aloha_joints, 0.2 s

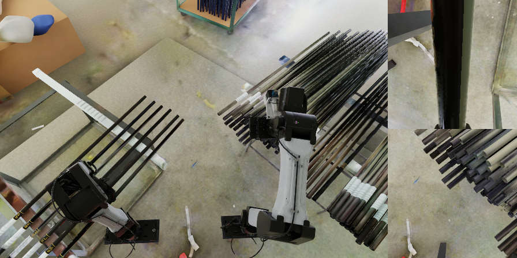R joints -12 76 97 -83 -5 -11, 274 -274 322, 48 -1 -87, -1 -100 1, 95. L joints 41 96 41 -51 4 -100, 139 338 -3, -16 -21 -96, 60 75 -26, 17. Camera -100 -19 978, 50 -1 -86, -4 -100 -1
[0.718, 1.669, 0.722, -0.887, 0.062, -1.751, 0.18, -0.211, 1.322, 1.694, -1.448, -0.092, -0.189, 1.00]

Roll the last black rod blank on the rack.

[0.725, 1.716, 0.722, -0.889, 0.059, -1.744, 0.08, -0.211, 1.322, 1.694, -1.448, -0.092, -0.189, 1.00]
